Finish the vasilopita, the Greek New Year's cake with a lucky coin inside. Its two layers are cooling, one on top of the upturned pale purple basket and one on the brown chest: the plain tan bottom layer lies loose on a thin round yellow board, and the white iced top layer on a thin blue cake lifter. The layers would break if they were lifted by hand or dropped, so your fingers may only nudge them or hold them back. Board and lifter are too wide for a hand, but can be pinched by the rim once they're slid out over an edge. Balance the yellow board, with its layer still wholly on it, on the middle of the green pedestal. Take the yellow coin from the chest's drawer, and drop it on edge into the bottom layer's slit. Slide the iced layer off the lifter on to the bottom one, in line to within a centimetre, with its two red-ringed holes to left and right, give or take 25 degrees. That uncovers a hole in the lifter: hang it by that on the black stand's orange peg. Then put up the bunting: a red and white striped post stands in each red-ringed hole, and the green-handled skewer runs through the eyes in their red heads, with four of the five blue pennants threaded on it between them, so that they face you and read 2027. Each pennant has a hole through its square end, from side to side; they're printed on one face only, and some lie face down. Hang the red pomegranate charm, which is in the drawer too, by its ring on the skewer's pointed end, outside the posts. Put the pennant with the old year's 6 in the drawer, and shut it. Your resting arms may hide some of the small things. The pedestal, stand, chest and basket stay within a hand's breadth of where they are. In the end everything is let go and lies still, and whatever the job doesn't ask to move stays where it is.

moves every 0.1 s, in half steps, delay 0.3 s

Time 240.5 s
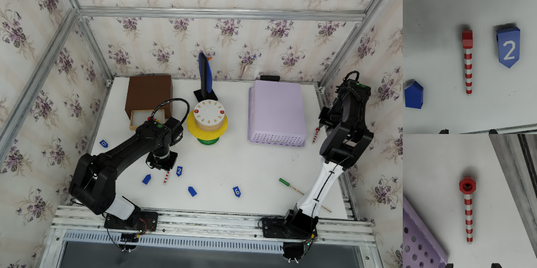C560 R633721382497600499587502450027 L461717336495599490596502472028

R502492503
R502492503
R501492502
R506518515505498497500
R511542528509496495500
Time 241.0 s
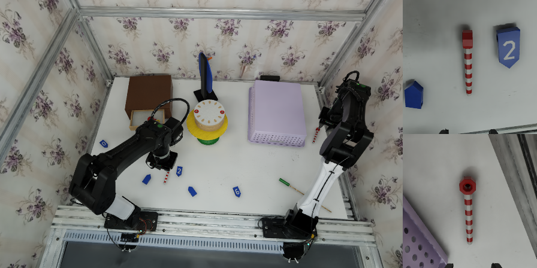C560 R633721382497600499587502450027 L461717336495599490596502472028

R509566525507496496500
R504578519502496499500
R501576513
R501572513
R499576505495496503500
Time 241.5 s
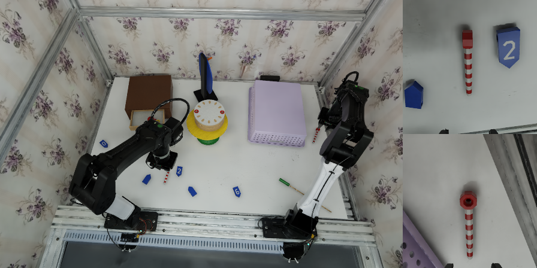C560 R634726384499600503587502451027 L461717336495599490596502472028

R495578499490498503500
R493568495489498504500
R489564488487498505500
R489556488488498507500
R489552488490498506500
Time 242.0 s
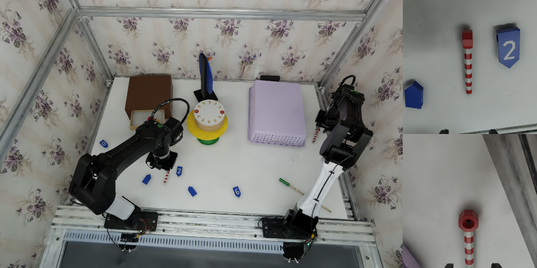C560 R635731386500600505587502451027 L461717336495599490596502472028

R490548490490498506500
R489548488490498506500
R490544490489498504500
R491542489489498504500
R493530492493498504500
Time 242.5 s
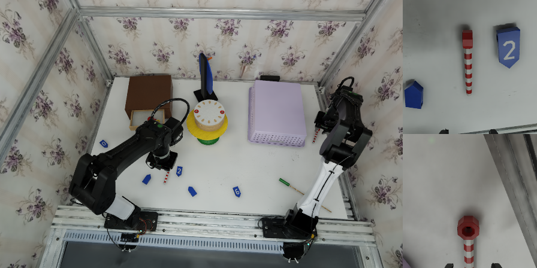C560 R635733386500600505587502451027 L461717336495599490596502472028

R495514496
hold
hold
hold
hold
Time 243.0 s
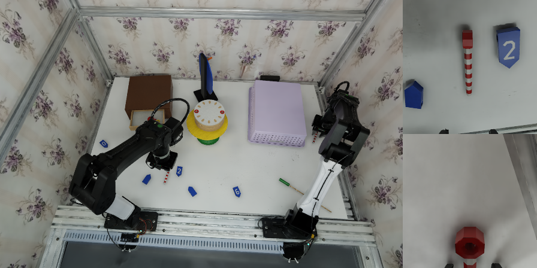C560 R634738384498600500588502452027 L461717336495599490596502472028

R500498500500500500494
R500498500500500500494
R500498500500500500488
R500498500500500500489
R500498500500500500491
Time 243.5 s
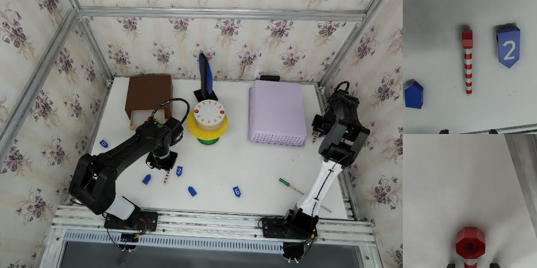C560 R634738385498600500588502452023 L461717336495599490596502472028

R500498500500500500493
R500498500500500500495
R500498500500500500495
R500498500500500500495
R500498500500500500495
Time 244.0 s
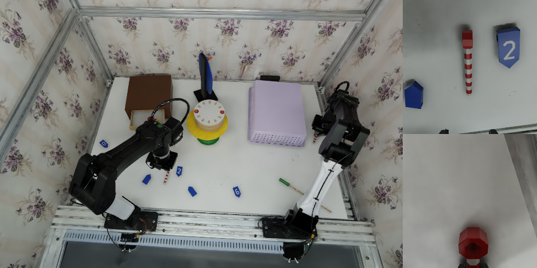C560 R634738385498600500588502452008 L461717336495599490596502472028

R500498500500500500504
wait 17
R493464483494502501500
R485432465490502503500
R474386455495502503500
R468350452502504499500
R448348458510506494500
R431372464514508492500
R407432459509508495500
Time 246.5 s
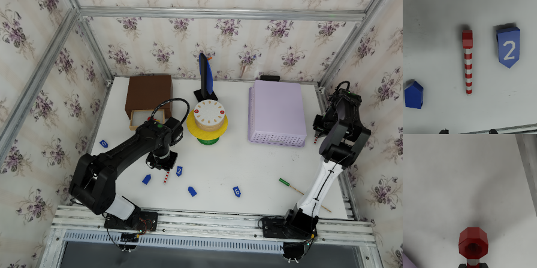C560 R632731380495600495588502452008 L461717336495599490596502472028

R397476460503510498500
R396502463502510499500
R402504471506512499500
R405498476510514497500
R404496477512516498500
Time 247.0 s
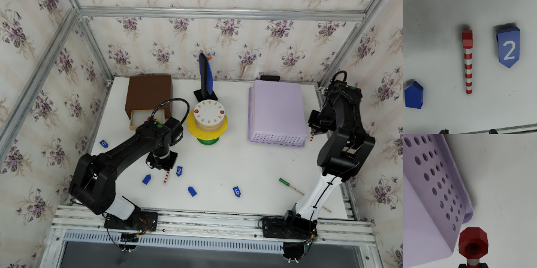C560 R614713371497600498588502453008 L461717336495599490596502472028

R390500473514518497500
R377508467513518499500
R364514463512520500500
R357518464513520502500
R355524463513520502500
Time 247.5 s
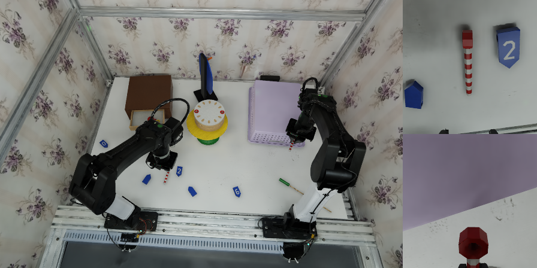C560 R591714362498600497588500453008 L461717336495599490596502472028

R354530462511522503500
R354534462511522503500
R354538462510522506500
R355542461510518506500
R359548459507516505500
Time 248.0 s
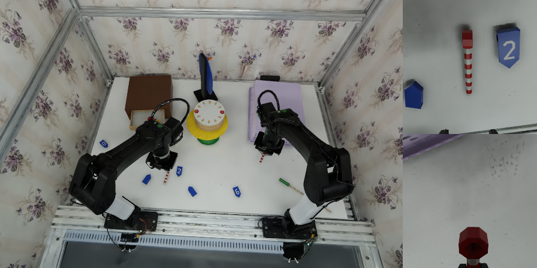C560 R560720350499600498589500453008 L461717336495599490596502472028

R384552467505512504500
R410554476502510503500
R442548492502510503500
R464546502504510502500
R481546504504508502500
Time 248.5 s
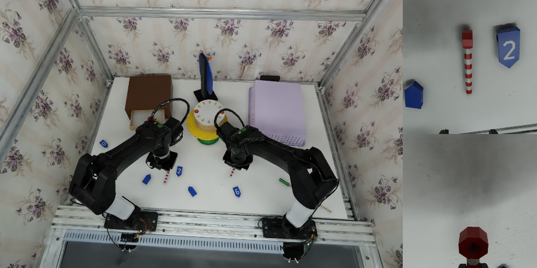C560 R530728338498600501590502456008 L461717336495599490596502472028

R495550503503506501500
R502540499500504500500
R503528498499504498500
R503516501
R503512501
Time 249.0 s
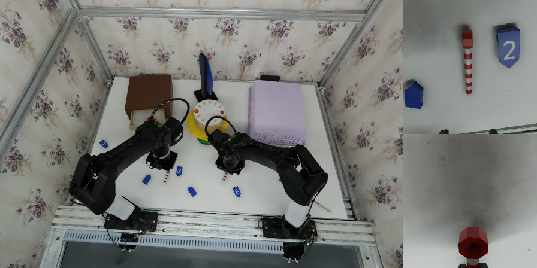C560 R527735337498600501589502454008 L461717336495599490596502472028

R503512501
R503512501
R503512501
R503512501
R502512499
R502510499
R503506501
hold
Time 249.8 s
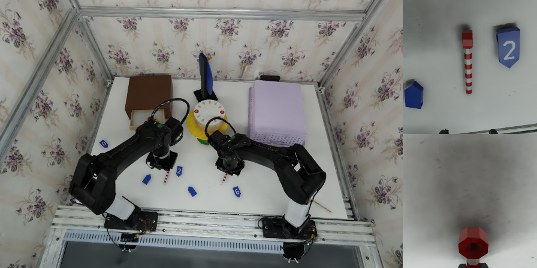C560 R526736338498600501589502454008 L461717336495599490596502472028

hold
hold
hold
R500500500500500500519
R500500500500500500519
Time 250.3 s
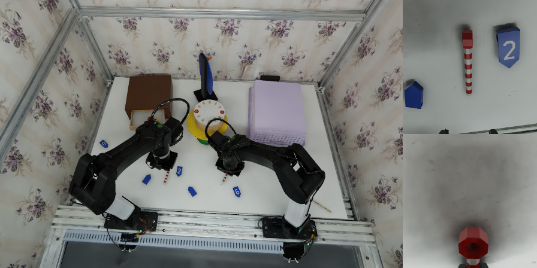C560 R527737337498600501588502453008 L461717336495599490596502472028

R500500500500500500513
hold
hold
hold
R504500495498500497500
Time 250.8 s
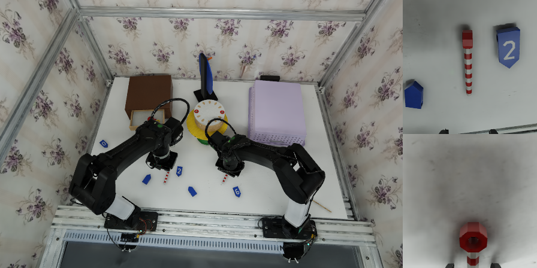C560 R527737337498600501588502453026 L461717336495599490596502472028

R508498491495500496500
R513472486494500494500
R516444484493500492500
R511420491496490498500
R502404503504482502500
R532416500506450506500
R567438489506420506500
R621460474502394503500
R654474463499376498500
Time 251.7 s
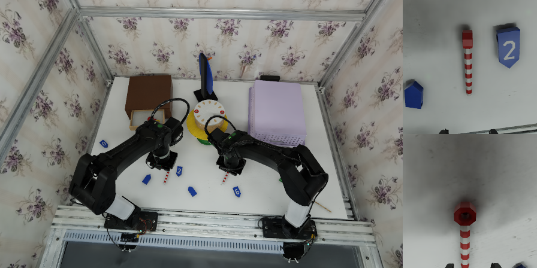C560 R528729336500600498590499457026 L461717336495599490596502472028

R662478458497366499500
R660478457498360501500
R658480458499358503500
R660484454499354503500
R662486453501362502500
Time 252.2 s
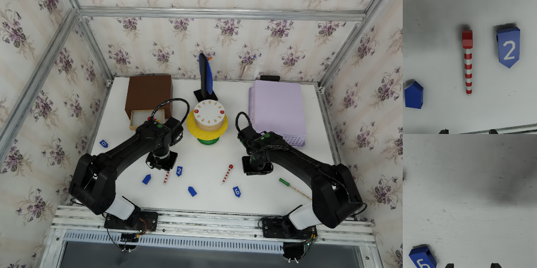C560 R556723331499600498598502518026 L461717336495599490596502472028

R667486453501368502500
R642488458501402502500
R618488465501434502500
R567490473501452502500
R518492487501462502500
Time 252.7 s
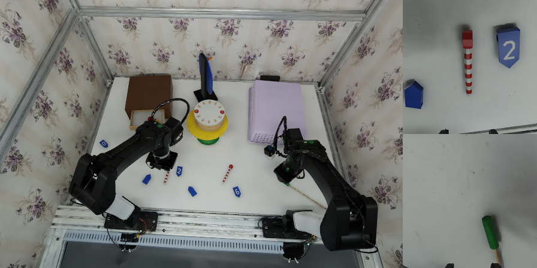C560 R583722327500600498577502563026 L461717336495599490596502472028

R496492493502472503500
R493492492502484503500
R493492492502490503500
R492494493500492504500
R493496495500494504500
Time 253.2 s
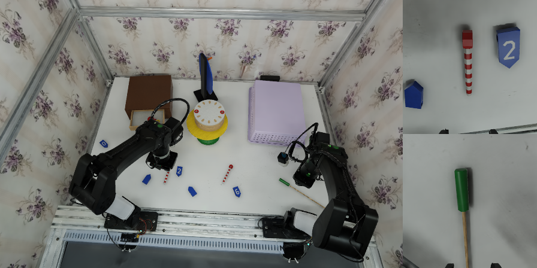C560 R595721324501600498562502578026 L461717336495599490596502472028

R493498495
R495498499
hold
hold
hold
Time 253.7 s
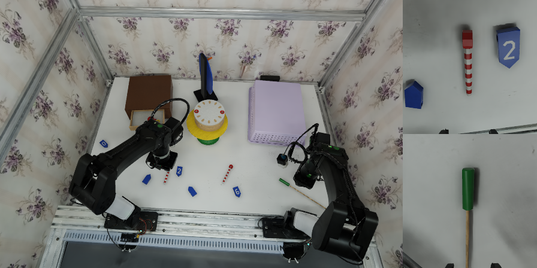C560 R594721323500600498559502581026 L461717336495599490596502472028

hold
hold
R495524519505506497500
R489546536510510497500
R481562539510510497500
R479566540508508498500
